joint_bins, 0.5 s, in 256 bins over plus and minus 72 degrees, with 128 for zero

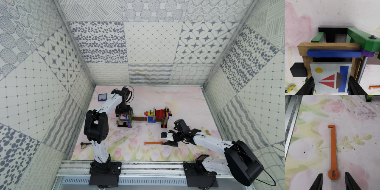R joints 30 74 26 -16 -38 -51, 163 -85 55, -1 71 -70, 100 2 0, 35. L joints -16 108 89 -70 -2 -15, 346 211 106, -1 0 -100, -2 -100 0, 55. Camera -95 65 906, 62 1 -78, 1 -100 0

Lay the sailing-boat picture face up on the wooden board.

128 128 128 128 128 128 100 128 128 126 130 128 128 41
